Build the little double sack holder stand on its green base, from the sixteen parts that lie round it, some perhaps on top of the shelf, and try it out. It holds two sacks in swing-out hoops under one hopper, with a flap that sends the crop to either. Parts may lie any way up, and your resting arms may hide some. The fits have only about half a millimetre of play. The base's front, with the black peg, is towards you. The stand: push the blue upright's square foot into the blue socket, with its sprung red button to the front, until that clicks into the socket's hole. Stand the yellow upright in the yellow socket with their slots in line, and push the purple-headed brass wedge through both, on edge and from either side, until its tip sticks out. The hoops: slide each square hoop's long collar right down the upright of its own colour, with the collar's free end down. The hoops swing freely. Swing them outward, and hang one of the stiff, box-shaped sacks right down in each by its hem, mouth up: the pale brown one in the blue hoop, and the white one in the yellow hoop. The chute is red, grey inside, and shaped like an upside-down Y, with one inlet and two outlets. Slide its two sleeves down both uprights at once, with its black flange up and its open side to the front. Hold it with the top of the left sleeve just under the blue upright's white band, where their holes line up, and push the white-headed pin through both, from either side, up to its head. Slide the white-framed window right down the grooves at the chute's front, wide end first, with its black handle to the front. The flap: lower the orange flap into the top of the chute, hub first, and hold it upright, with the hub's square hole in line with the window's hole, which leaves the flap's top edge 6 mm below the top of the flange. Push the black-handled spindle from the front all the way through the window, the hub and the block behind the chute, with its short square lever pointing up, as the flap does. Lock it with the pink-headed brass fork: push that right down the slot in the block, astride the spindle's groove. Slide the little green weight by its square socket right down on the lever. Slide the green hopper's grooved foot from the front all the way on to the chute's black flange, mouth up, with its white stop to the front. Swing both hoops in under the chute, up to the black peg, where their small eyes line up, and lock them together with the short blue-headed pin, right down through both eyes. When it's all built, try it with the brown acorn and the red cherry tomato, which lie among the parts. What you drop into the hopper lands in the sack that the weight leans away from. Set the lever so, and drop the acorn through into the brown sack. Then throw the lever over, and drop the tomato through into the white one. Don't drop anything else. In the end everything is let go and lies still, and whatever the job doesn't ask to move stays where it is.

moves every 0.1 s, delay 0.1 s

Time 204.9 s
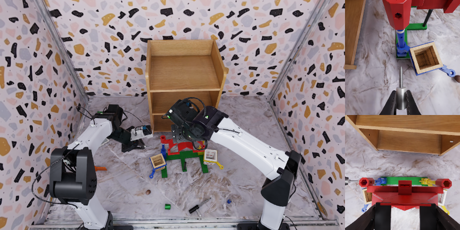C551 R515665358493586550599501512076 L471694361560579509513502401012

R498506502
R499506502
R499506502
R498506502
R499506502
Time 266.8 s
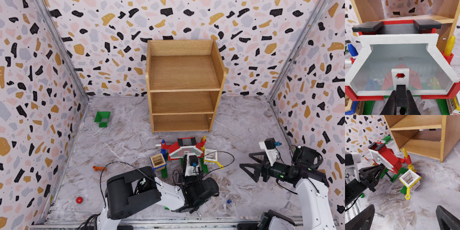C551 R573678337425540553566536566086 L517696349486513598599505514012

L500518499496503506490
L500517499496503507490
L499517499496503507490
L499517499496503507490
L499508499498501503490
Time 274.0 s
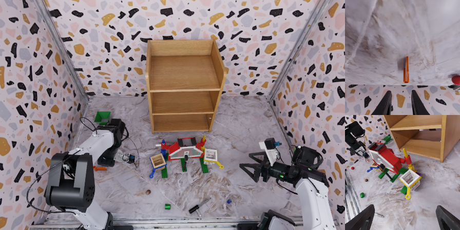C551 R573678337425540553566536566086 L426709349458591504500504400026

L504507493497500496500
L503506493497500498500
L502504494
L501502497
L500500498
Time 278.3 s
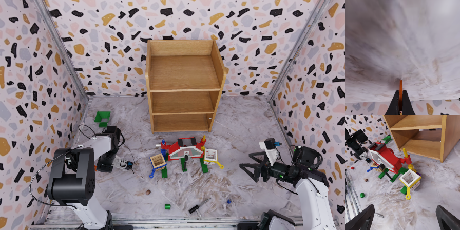C551 R573678337425540553566536566086 L423720347462592501497500400003

L510465496506494502498
L518462498512490502498
L535463497518486501498
L545465493522482499498
L556464488526479495498
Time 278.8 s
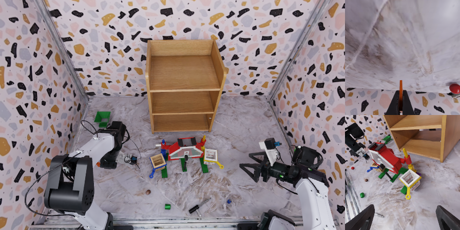C551 R573678337425540553566536566086 L431710347462592508503510401003

L560463485529477491498
L561462479530475486498
L560462473530473482498
L556463465528471476498
L552464459526470472498
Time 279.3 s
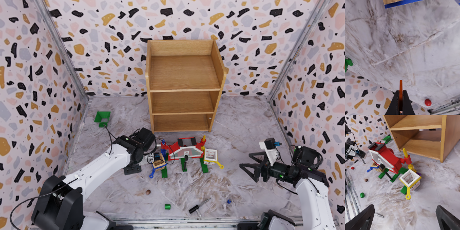C551 R573678337425540553566536566086 L459697341473591533524539411003

L549464458523472466498
L549465460520476462498
L555463471517492464498
L563461481517507468498
L571456494521520475498
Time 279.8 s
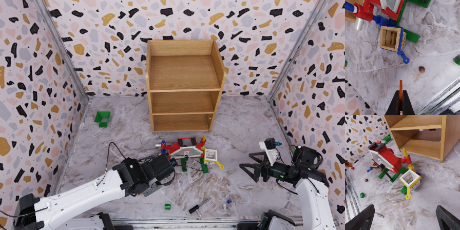C551 R573678337425540553566536566086 L482685323503587550551541424003

L577449502525529478498
L579447507529528479498
L580448508531525479498
L580458512525509472498
L579469515518495465498
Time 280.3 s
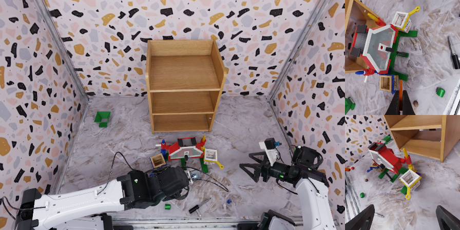C551 R573678337425540553566536566086 L509675320539570560533550420003

L573489520509481457498
L567502523502473451498
L556512523497469445498
L548515522494467440498
L536519517494470442498
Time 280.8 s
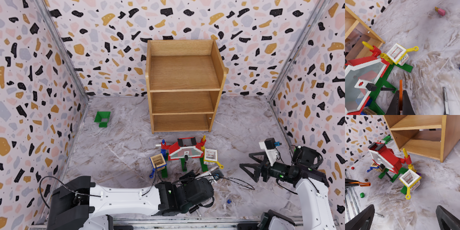C551 R573678337425540553566536566086 L533686325547552572563538432003

L528520513493474446498
L517519510496480457498
L511517508499485467498
L503516504500490481498
L498517501500494492498
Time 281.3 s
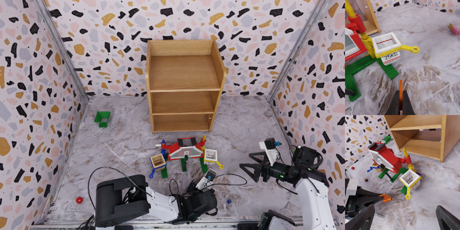C551 R573678337425540553566536566086 L540708329545542579586505449003

L498505500501496495498
L499496501502497495498
L500490501502497494498
L500488501502497493498
L500489501502497494498
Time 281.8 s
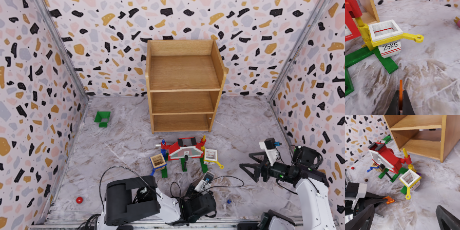C551 R573678337425540553566536566086 L539713329543543579587504450003

L500489501503497494498
L500489501503497495498
L500491500502498496498
L500493500501499497498
L500496500
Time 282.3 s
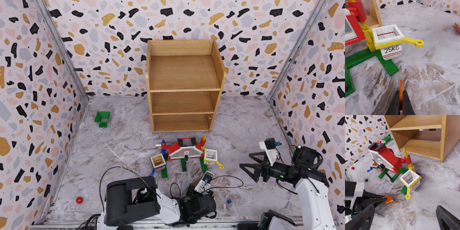C551 R573678337425540553566536566086 L539711329543540581588502452003

L500497500
L501497500
L501497500
L501497500
L501498500
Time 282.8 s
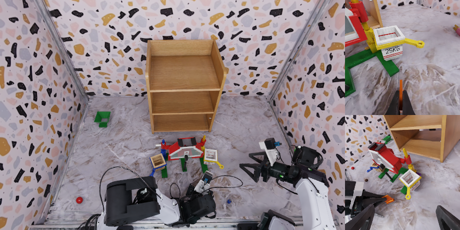C551 R573678337425540553566536566086 L539711329543539581588501453003

hold
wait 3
L502501499500501499498
L502503499
L502505499
L501508499499500499498
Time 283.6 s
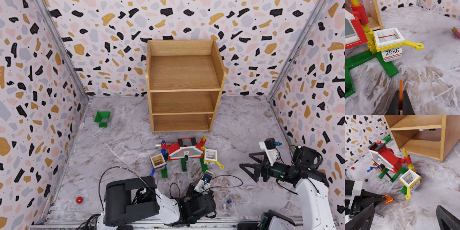C551 R573678337425540553566536566086 L540710329544538581588500453003

L501511499
L499515499
L499517499
L498517499498500503498
L498515499498500503498
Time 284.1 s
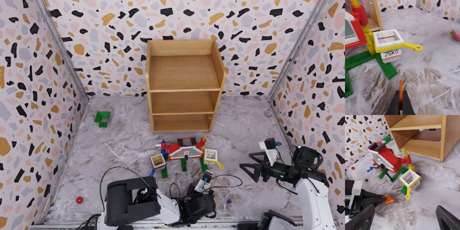C551 R573678337425540553566536566086 L540710329545537582588498453003

L498514499498500503498
L498513499498500503498
L498513499499501503498
L499512499499501503498
L499509499
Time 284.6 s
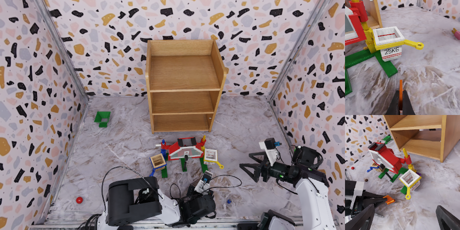C551 R573678337425540553566536566086 L540712329544538581588498453003

L500505498
hold
hold
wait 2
L500500500500500500523
L500500500500500500523
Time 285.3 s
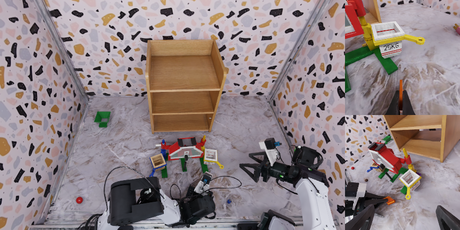C551 R573678337425540553566536566086 L540713329544539581588499453006

L500500500500500500517
hold
hold
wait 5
R497507500500497496460 L495498496500498500500
R494514500500494492460 L489497492500495500500
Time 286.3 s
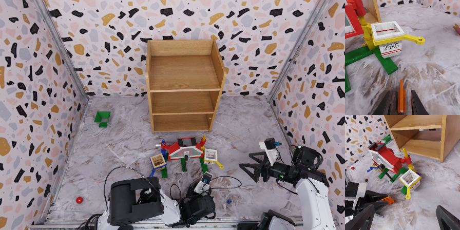C551 R573678337425540553566536566077 L540714329544539581588499453025

R481526492500485487460 L484494483498498503500
R469536484502477482481 L479490477497501505500
R461544472504469479490 L471483482494505511526
R460547466506465477500 L465481488491507516526
R466541468511462477500 L456483491485509521514
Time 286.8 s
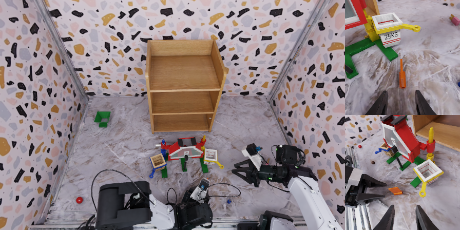C551 R561688329420551531550528582029 L534712321545545577586502449043

R471536471516460477500 L446487492481510524500
R478531478519459479500 L431492486477511526500
R482529482521458481500 L421495478475512526500
R486526489522459483500 L415497469473512524500
R488520494523459486500 L412499463471512522500
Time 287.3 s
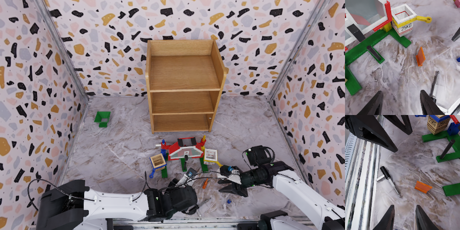C551 R549702316427568496502508600029 L516700319543567560580503440050

R487516499523462490500 L423501465472514515500
R486516500521465492500 L435501468473515508500
R484520496515474495500 L453500482477514499500
R482524492509481497500 L467498492480514492500
R487521491504488498500 L475494504485513485500
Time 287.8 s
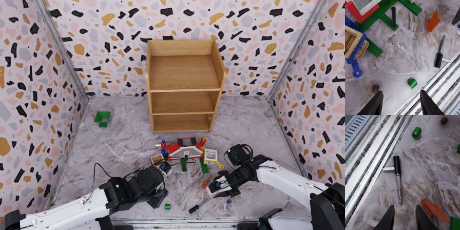C551 R542709312440577480459491591029 L491696315543583536576489436050

R494518488501492497500 L480487510490513479500
R499511493500495498500 L481477513499512473500
R501507496501497498500 L482469514507512469500
R502506497 L478462514516509468500
R502505497 L476457515522506468500
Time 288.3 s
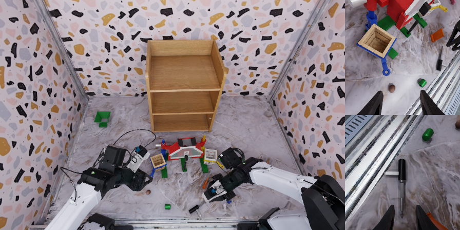C551 R539713310442578476451490587029 L476692327561572533573466440050

R502505497 L473455512526502474500
R503505496 L472455511528499479500
R503504496 L477466507522497487500
R502503497 L481478504514496492500
R501501499 L492486499509500495500
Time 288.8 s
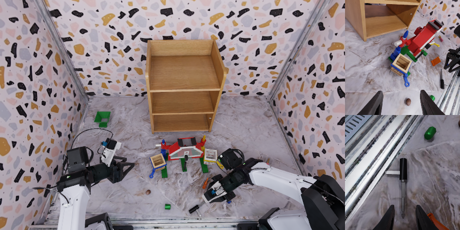C551 R540714309444579476450490586029 L460680336569545556572464441050

L500490497506502497500
L504491495505503497500
L506492495503503497500
L505493495503503497500
L505493495503503498500
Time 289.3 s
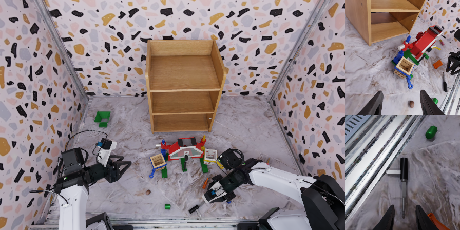C551 R540714309444579476450490586029 L458679337569542559572465440050

L504494496502502498500
L503496497
L501498498
hold
hold
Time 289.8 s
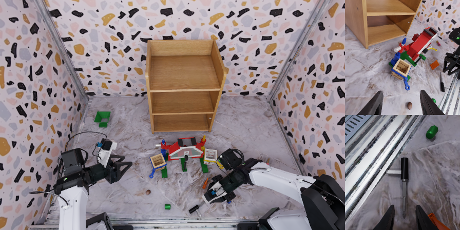C551 R540714309444579476450491586029 L459677336571539559570465438050

hold
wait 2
R495502503501502501500
R491505506502504502500
R486511504502503502500
R484517500501502501500
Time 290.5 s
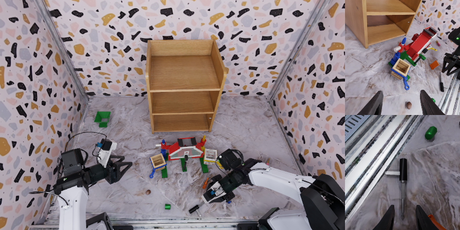C551 R539715309444579477450490586029 L459677335571539558570465438050

R483518500
R483517502502502501500
R488514500501502500500
R494512496499501499500
R497508497
